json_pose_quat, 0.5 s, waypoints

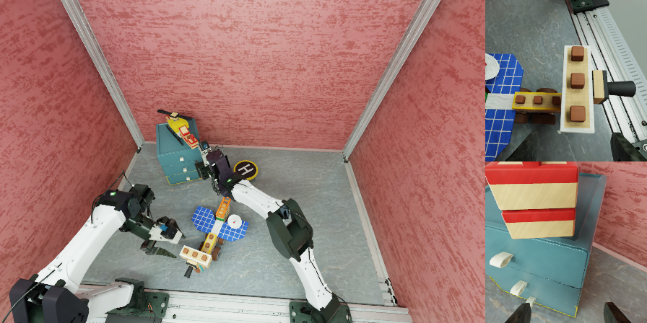R 496 143 197, 74 57 -35, 61 -79 1, 62. L 138 165 203, -20 -73 -66, -97 26 0, 61. Camera -78 -48 896, 63 3 -77, 6 -100 1
{"right": {"position": [0.496, 0.143, 0.197], "rotation": [0.180, -0.775, -0.270, -0.542], "gripper": 0.062}, "left": {"position": [0.138, 0.165, 0.203], "rotation": [0.329, 0.554, -0.723, 0.250], "gripper": 0.061}}

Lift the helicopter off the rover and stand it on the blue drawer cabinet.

{"right": {"position": [0.476, 0.139, 0.254], "rotation": [0.214, -0.732, -0.258, -0.592]}, "left": {"position": [0.152, 0.172, 0.217], "rotation": [0.307, 0.534, -0.738, 0.275], "gripper": 0.062}}
